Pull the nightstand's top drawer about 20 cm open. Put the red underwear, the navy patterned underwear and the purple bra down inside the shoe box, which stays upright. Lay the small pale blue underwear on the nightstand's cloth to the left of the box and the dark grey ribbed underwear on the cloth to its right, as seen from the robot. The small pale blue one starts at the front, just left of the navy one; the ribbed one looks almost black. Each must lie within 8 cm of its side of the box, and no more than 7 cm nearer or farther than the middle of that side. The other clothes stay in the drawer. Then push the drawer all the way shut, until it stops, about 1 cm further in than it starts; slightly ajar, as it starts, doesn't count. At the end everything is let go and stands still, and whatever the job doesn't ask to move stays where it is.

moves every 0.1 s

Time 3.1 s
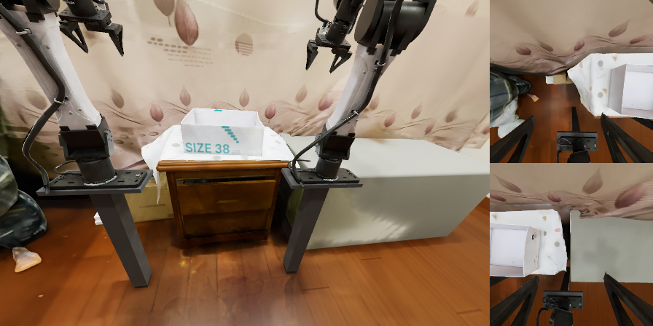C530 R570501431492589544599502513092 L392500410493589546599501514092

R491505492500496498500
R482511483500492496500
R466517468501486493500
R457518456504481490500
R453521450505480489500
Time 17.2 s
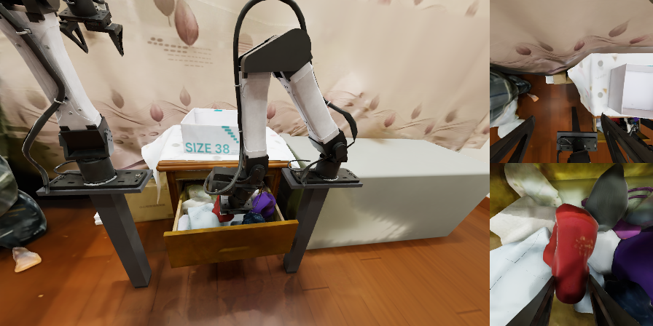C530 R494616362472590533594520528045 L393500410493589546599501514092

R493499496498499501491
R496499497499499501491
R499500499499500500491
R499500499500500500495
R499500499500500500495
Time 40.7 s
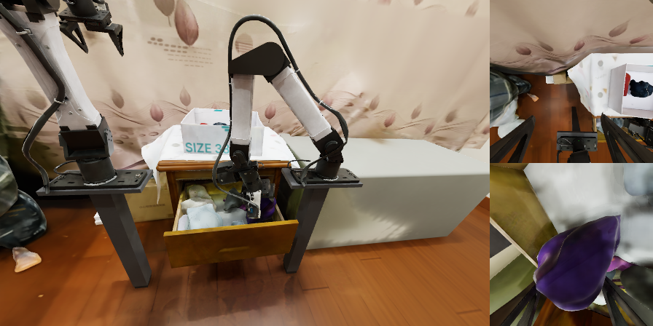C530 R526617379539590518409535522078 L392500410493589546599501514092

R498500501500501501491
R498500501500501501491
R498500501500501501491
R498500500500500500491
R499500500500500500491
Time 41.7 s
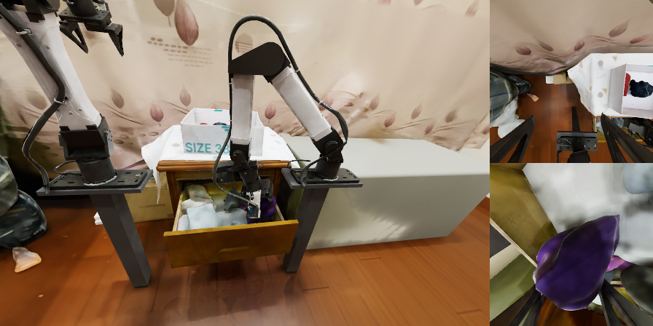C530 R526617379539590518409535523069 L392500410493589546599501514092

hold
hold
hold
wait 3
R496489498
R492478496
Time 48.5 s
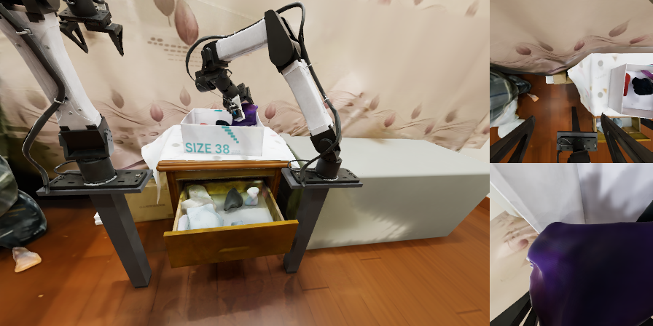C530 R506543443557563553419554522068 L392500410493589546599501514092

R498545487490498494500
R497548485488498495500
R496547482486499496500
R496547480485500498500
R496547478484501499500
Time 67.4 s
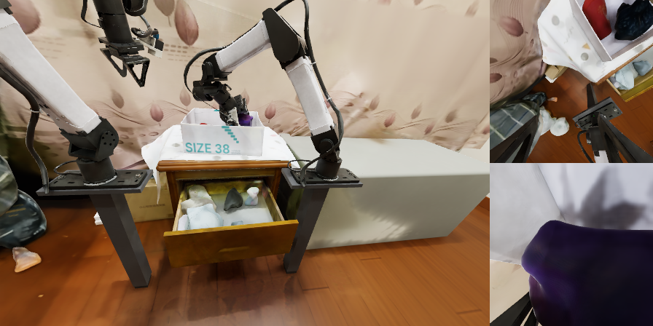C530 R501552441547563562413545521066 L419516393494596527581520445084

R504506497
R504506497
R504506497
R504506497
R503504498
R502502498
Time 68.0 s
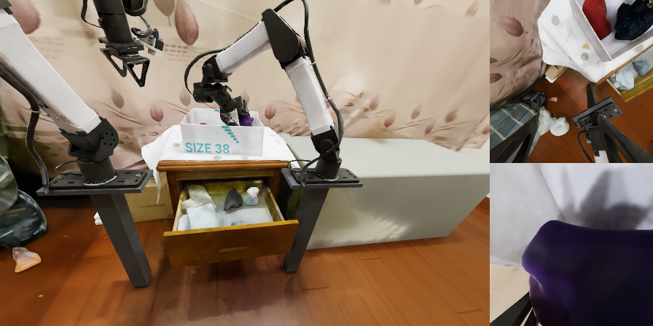C530 R502553441548562561414546521066 L419516393494596527581520445084

R501501499
hold
hold
hold
R500500499500500501526
R500500499500500501526
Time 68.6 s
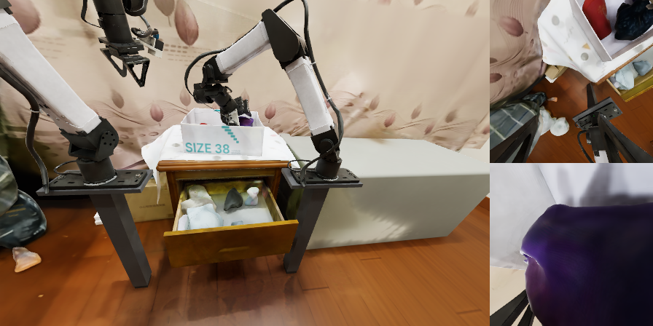C530 R502554441548562561414547521085 L419516393494596527581520445084

R500500499500500501513
hold
hold
R500498500
R497488500 L511504493501495498500
R495477501 L521509486502490497500
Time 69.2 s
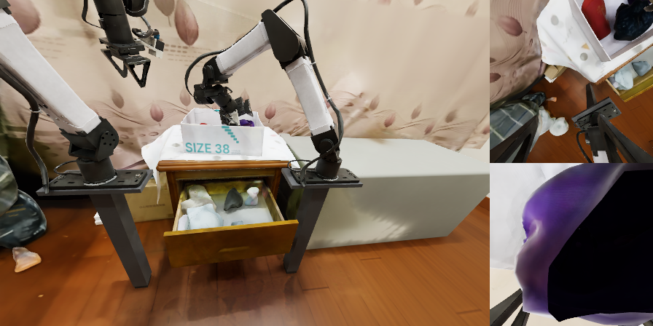C530 R503553440550562561415549520091 L421517392495596526582519445084

R492466501500502504500 L539518472505480494500
R489459501500503509500 L549521464509470491500
R497460496496509518500 L554524461511461489500
R505460490492515526500 L555525463512454488500
R513460483489521535500 L559530464510453488500
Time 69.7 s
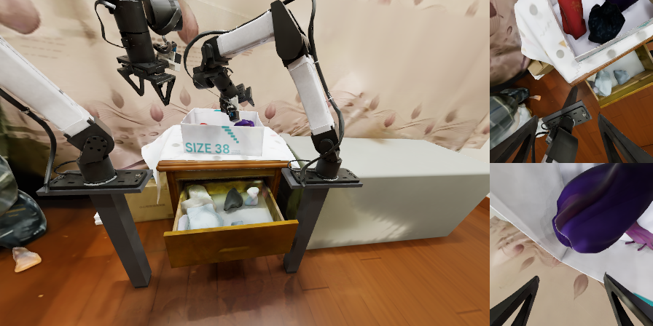C530 R503541437547571552412541523091 L442526375497596529592515463084

R519461481487525540500 L564535463509453488500
R523469476486526542500 L568543464504457491500
R525478471484526541500 L566546466501462492500
R520489471484521533500 L562547470495471495500
R512494476486517527500 L559544471490480495500
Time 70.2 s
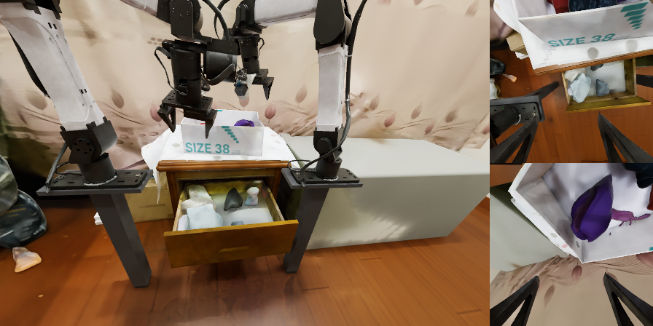C530 R514529429521593530412505548091 L469546362489596527599512499084

R503499484490511518500 L563545472484489496500
R499501490493507511500 L566545471480495497500
R498500495496504507500 L563550471477500498495
R499499497497503505500 L560555471475502498495
R501498499498503504500 L547563474473503499500
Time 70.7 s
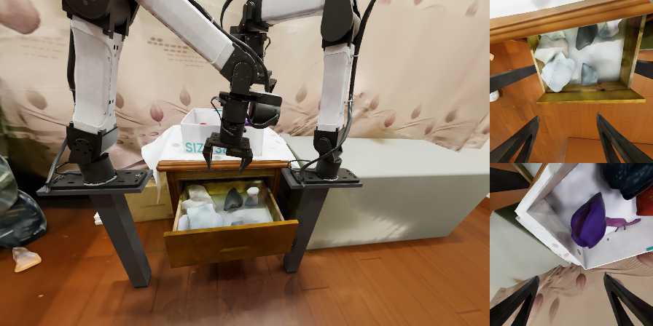C530 R514530426514597522415500552091 L493570353487599502599513503080

R501497500499503504500 L538568479471503499500
R501497500500503503500 L524572484471502499500
R500497499 L518573486472502498500
R500498500 L514559493477503497500
L514547501481503496500
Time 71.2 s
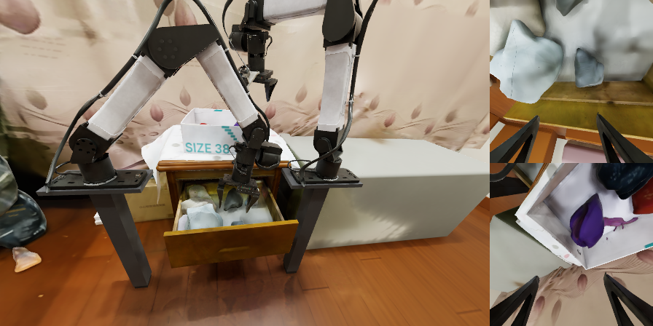C530 R514529426511597521416498554091 L498601351483594470599517499080

L516523502488503495500
L515508500493503494500
L512500500497502495500
L511499498498502496500
L511500498499501496500
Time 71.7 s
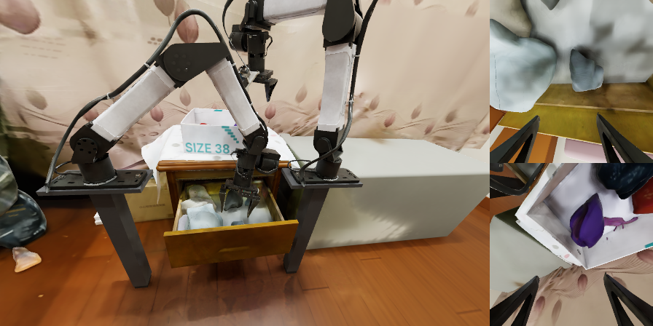C530 R514529426511597521416498555091 L500605352485592464599515497080

L510500498499501496500
L507501498
L504501498
L502501499
hold
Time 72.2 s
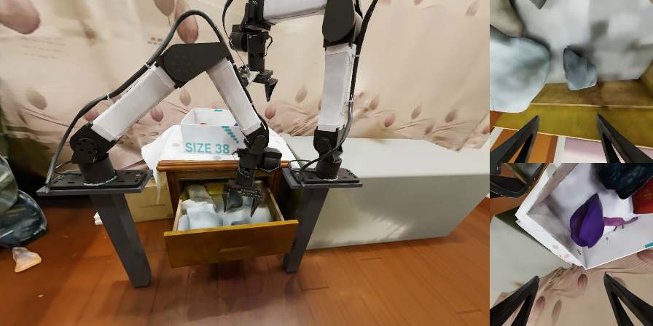C530 R514529426511597521416498555091 L502605352488592463599512496080

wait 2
L499506502500500495500
L499512503500500489500
L491520502499500489500
L487521503498500491500
L491522503498500494500
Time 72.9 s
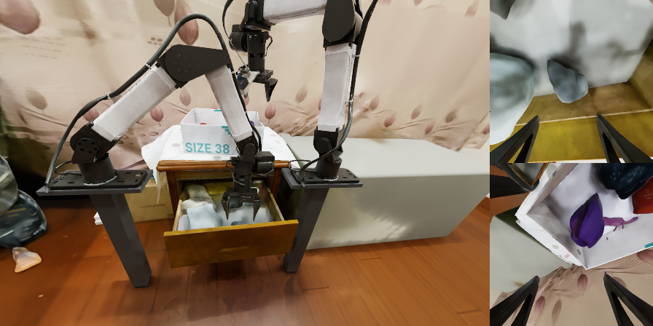C530 R514529426511597521416498555091 L505613353504593464600494496080

L490526500
L487529495498500503500
L486529493498499504500
L492524492
L495521490
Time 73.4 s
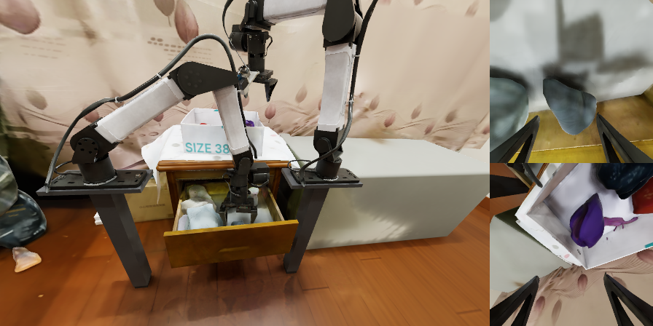C530 R514529426511597521416498555091 L503624352505593463600493495080

L496520489
L499519488
L499512491
L499505494
L499501497500498502495
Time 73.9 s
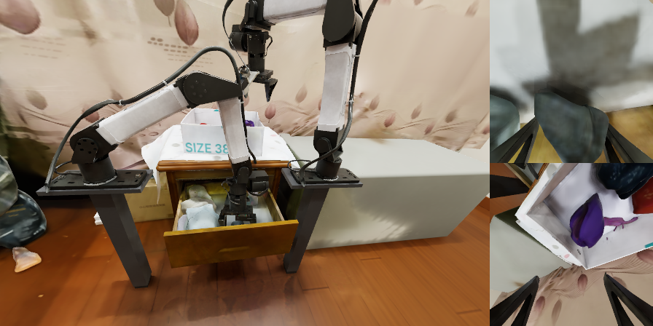C530 R514529426511597521416498555091 L503630350504593463600493495078

L499501497500499502495
L499500497500499501491
L499500497500499501491
L498500497500499501491
L498500498500499501491
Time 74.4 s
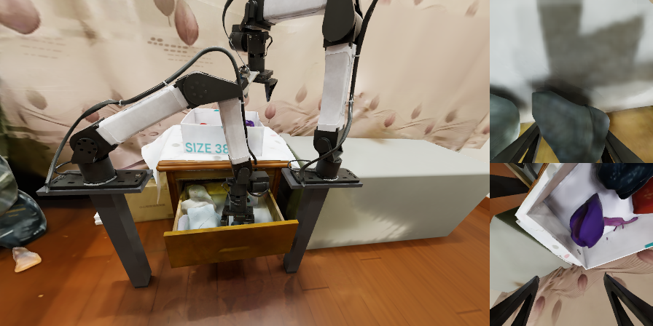C530 R514529426511597521416498555091 L503630349504593463600494496063

L498500499500499501491
L498500500500500501491
L498500500500500500491
L498500500500500500491
L498500500500500501491
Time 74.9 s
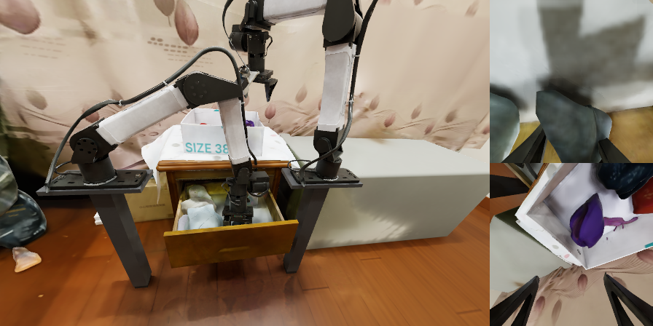C530 R514529426511597521416498555091 L503630349504593463600494497047

L498500500500500501491
L498500500500500500491
L499500500500500500491
L498500500500500501495
L498500500500500500495
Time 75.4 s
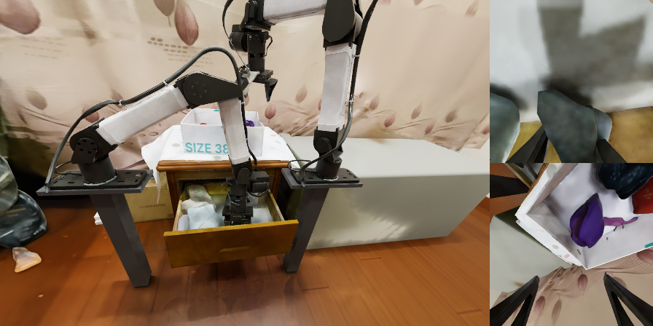C530 R514529426511597521416498555091 L503630349504593463600494497043

L499500500500500500495
L499500500500500500506
hold
hold
L499488504
L499476508
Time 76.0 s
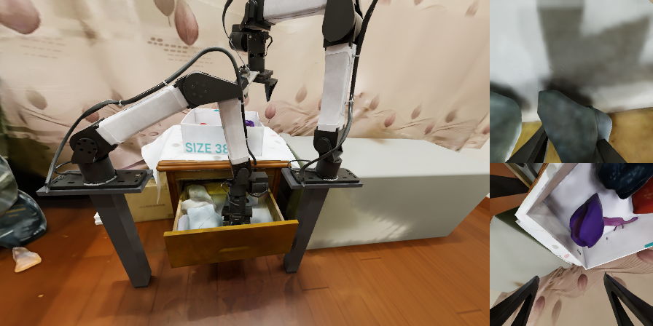C530 R514529426511597521416498555091 L501630349503593462600496497043

L501458510
L506442513501501497500
L511425509502501494500
L511416505502501493500
L507412500502501493500
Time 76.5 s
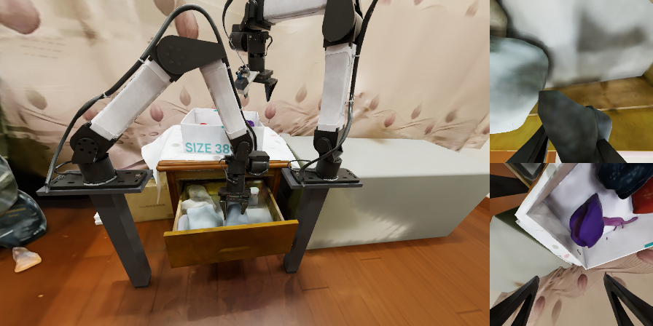C530 R514529426511597521416498555091 L498606349500592462600499497043

L505412496502501494500
L502413494501500495500
L502414491501500495500
L502414491501500494500
L505411493502499493500
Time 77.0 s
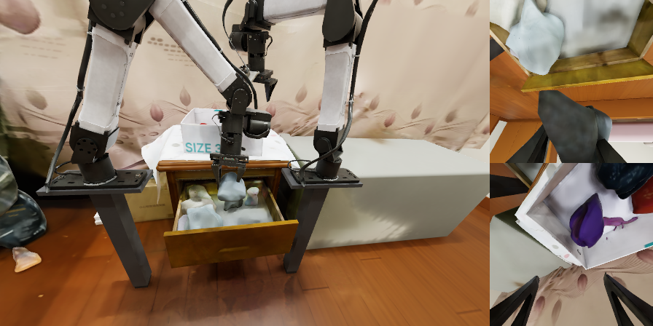C530 R514529426511597521416498555091 L493574346497592461600501496043

L494416502502499490500
L481424510502498488500
L460445521502499488500
L444465531501499488500
L432482534501500490500
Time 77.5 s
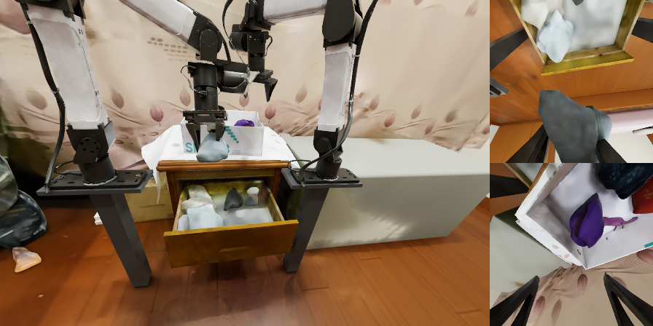C530 R514529426511597521416498555091 L477551352508592463600492502043

L431488534501503490500
L432489533502505488500
L433489533502507487500
L434491535503508487500
L435494537505510487500
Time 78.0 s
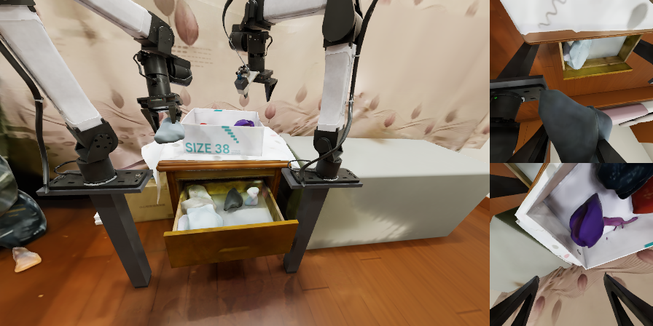C530 R514529426511597521416498555091 L447547367520590461598484513043

L439501546506512488500
L443506553507513489500
L455513564506514492500
L465515573507513493500
L474520578507511494500
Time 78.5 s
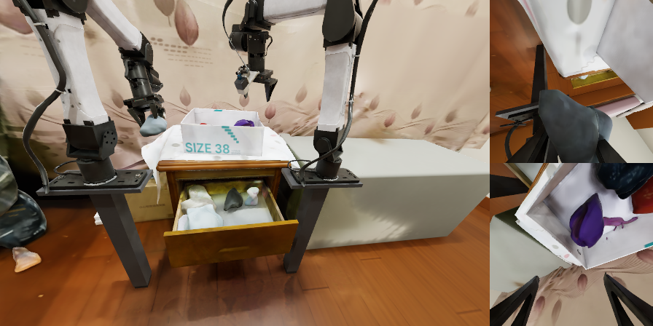C530 R514529426511597521416498555091 L428553390528587460596473510043

L478522580507508495500
L484521574507506496500
L487519569507504497500
L503515551506503498500
L517512537505502499500
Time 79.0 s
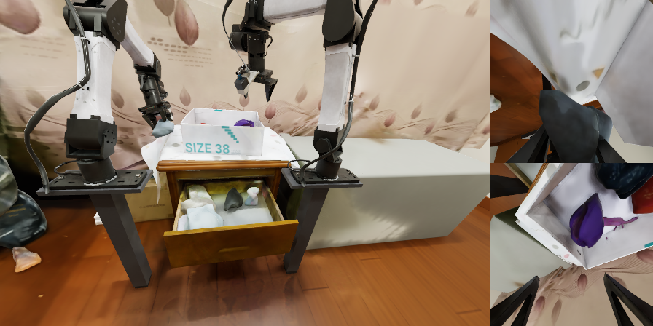C530 R514529426511597521416498555091 L425564415530587461595469505043

L525511523504501499500
L531512517504500499500
L522515512502499499500
L512517508
L505512505500497498500
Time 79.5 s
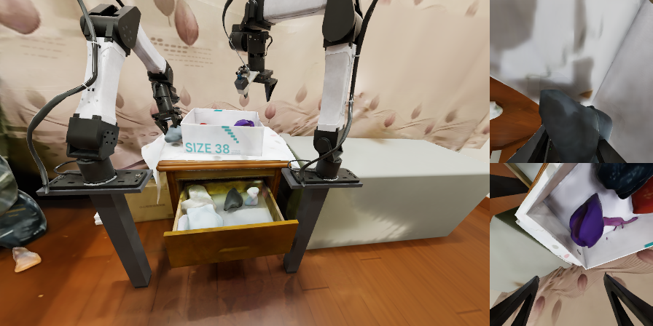C530 R514529426511597521416498555091 L432570419529588463595470501043

L503506502
L503501501
L502501501
L502501502
L502500502
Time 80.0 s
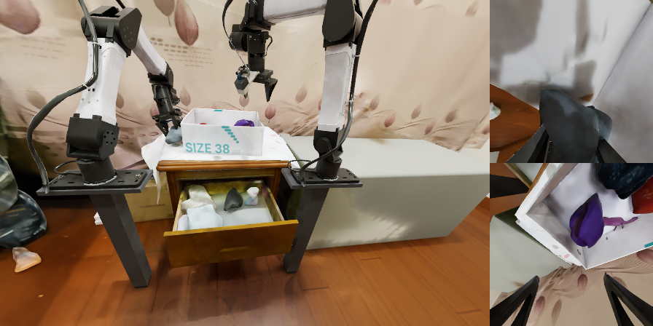C530 R514529426511597521416498555091 L433571419530588463595469502043

hold
hold
hold
hold
hold
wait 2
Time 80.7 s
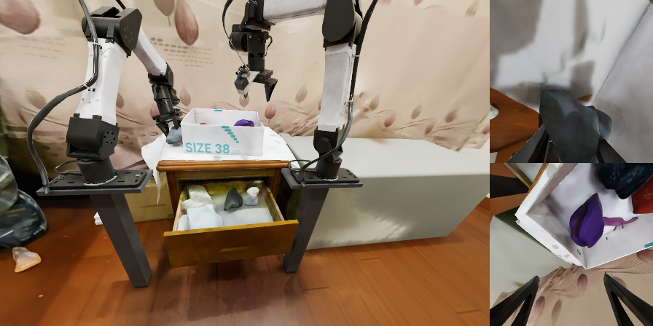C530 R514529426511597521416498555091 L433571419531588463595468503043

R501501487499500501500 L500500501501500501518
R501502475498500502500 L500500501501501501518
R502504451496501505500 L497486498500500501510
R501503430495501508500 L495473496
R500506418495500510500 L493456489
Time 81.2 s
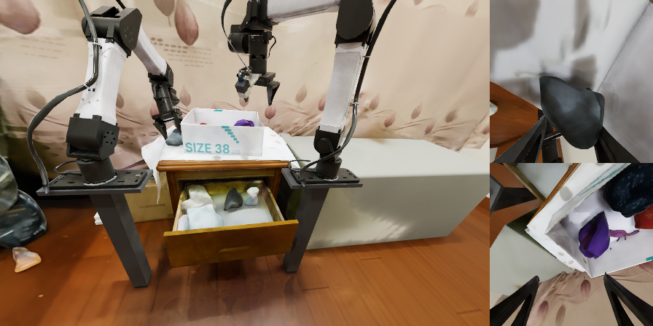C530 R514531412508598519415497552091 L433569417531586459595468505060

R499512416495501510500 L491443487505501500500
R497526419497498507500 L490439470508501500500
R496536424499496504500 L490444454508501500500
R496547431502493501500 L492459448504502500500
R496553439506491499500 L493472454502502501500
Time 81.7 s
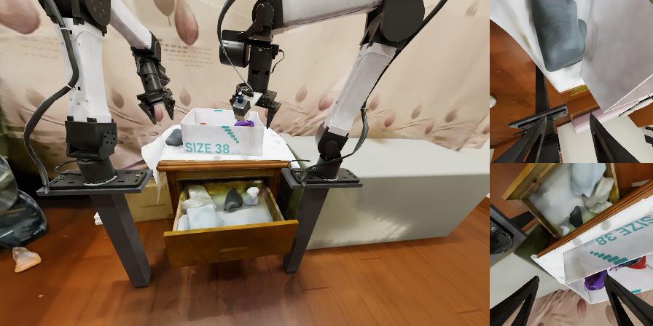C530 R509543381497598519408490538091 L431549403532588464594468504060

R497560451509490497500 L494487473
R498564461512489496500 L495493484
R500572482515489495500 L495496491
R501576498517488495500 L495497492
R503575517519488494500 L495497492
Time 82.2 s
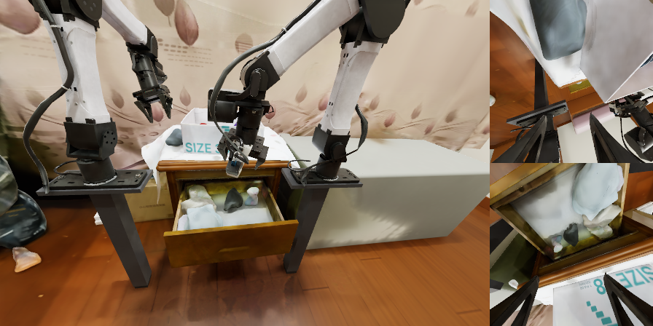C530 R501572368490595531403484519091 L431547399532588464594467504060

R505573526519486493500 L495497492
R508569531519485492500 L495497494
R510565532518485491500 L496497497
R513555531514489491500 L498499498
R515547527511492491500
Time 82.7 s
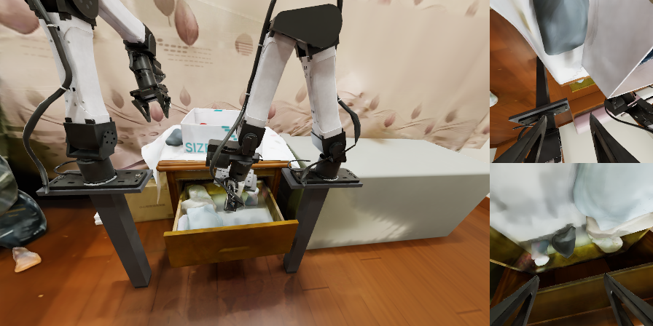C530 R496600377485588545402482501091 L430546397530588464595468503060

R515536522507494492500
R514531518505496493500
R515519512504497493500
R515509507503498494500
R510501504503499497500
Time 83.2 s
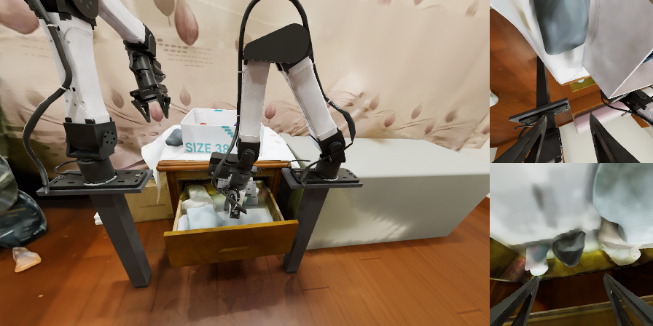C530 R498610381487587547401487496091 L430546397530588464595469502060

R508500503
R508500503
R508500503
R508500502
R508501501
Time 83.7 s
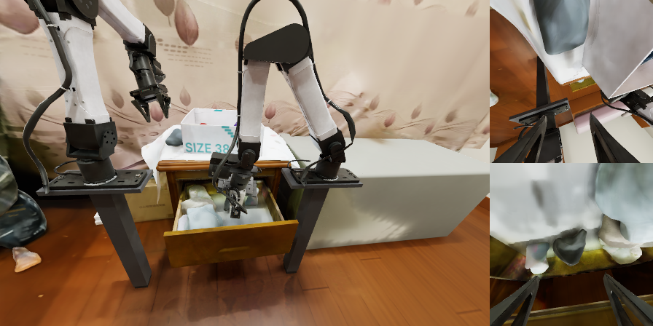C530 R498610382487586549401488496091 L430546397530588464595469502060

R507501501
R504500500
hold
hold
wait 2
R497508505499497500500
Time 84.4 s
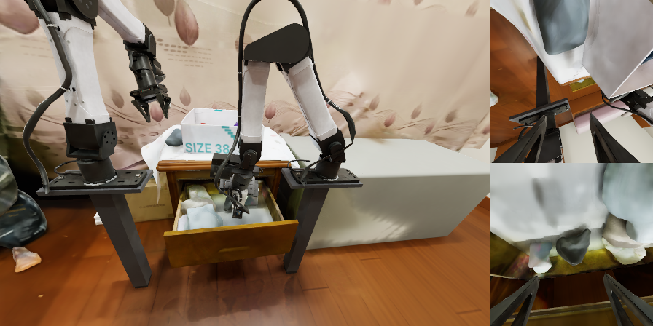C530 R499610382487586549401488496091 L430546397530588464595469502060

R494516511499494500500
R497525516499493498500
R502530517499493495500
R502528513498494495500
R499524509498496497500
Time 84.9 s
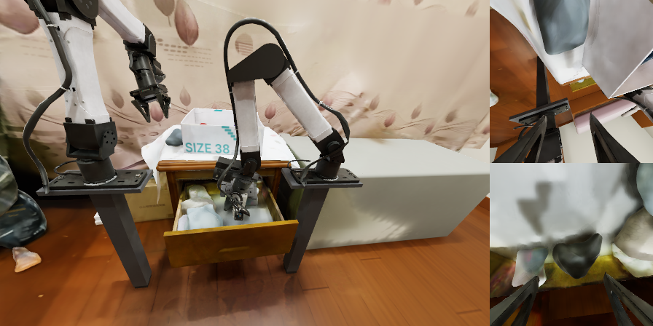C530 R500618388486586550401489492091 L430546397530588464595469502060

R490517506498497500500
R485513504498498501500
R484510503497498501500
R484509502497499502500
R486511503497499502500
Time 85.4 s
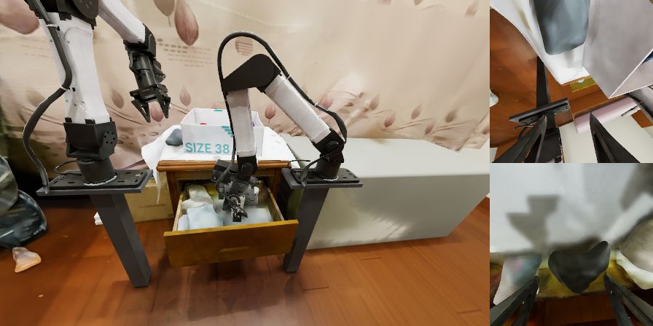C530 R497623391486585550401490490091 L430546397530588464595469502060

R488514504497499501500
R491517506
R495519506497499500500
R500516503497499498500
R506514499496498496500
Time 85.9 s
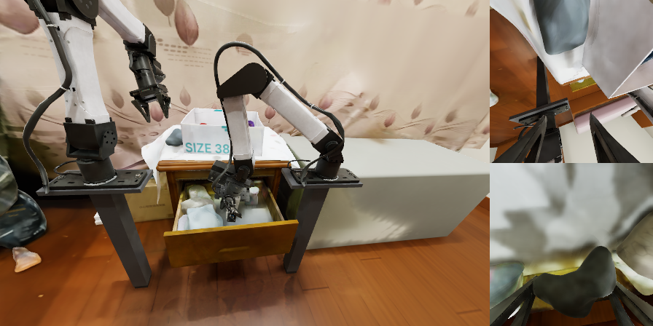C530 R493626394483584551402486490092 L430546397530588464595469502060

R505510497496498497495
R505510497496498497495
R505509496496499497491
R505509496496499497491
R504508497496499498491
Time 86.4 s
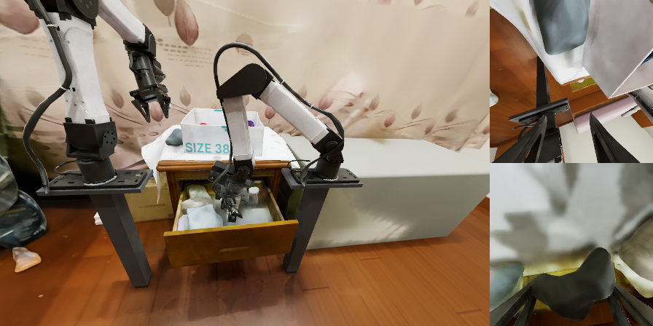C530 R493627394483584551401486490086 L430546397530588464595469502060

R504508497496499498495
R504508496496499498495
R504508496497499498495
R504508496497499498506
R504508496497499498500
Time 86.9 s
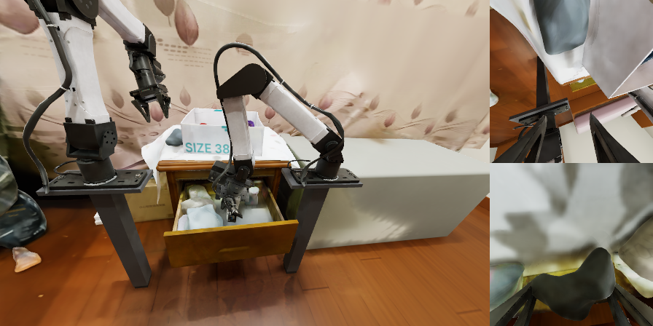C530 R493627394483584551401486490086 L430546397530588464595469502060

R504508496497499498500
R504508496497499498500
R504508496497499498500
R504508496497499498500
R504508496497499498500
R504508496497499498500
R504508496497499498500
R504508496497499498500
R504508496497499498500
R504508496496499498500
R504506495497499498514
R505504494497499498506
R505504494497499498500
R501501496
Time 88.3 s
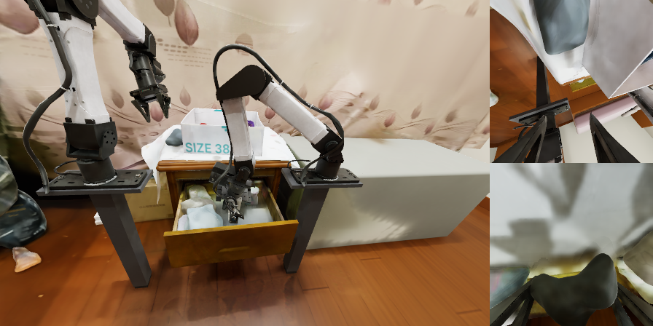C530 R495628393485586549401489489092 L430546397530588464595469502060

R499499498
R499499498
R499498499
R499498499
R499498499
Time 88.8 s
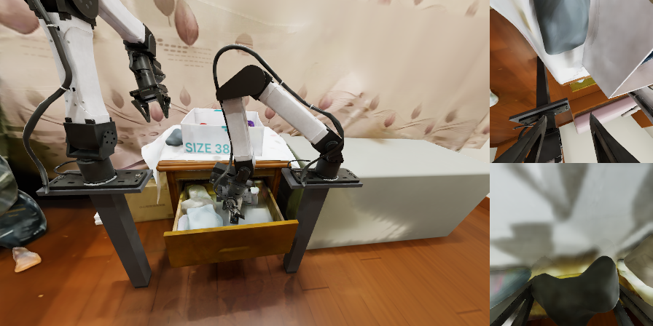C530 R495629393485587548401489489092 L430546397530588464595469502060

R498498500
R498498500
R498498500
R498498500
R498498500
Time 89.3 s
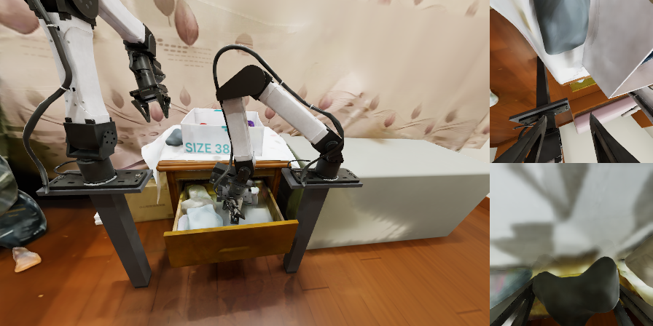C530 R496629393485587547401489489092 L430546397530588464595469502060

R498498500
R498498501
R497498501
R499499501500504498500
R500499501500507495500
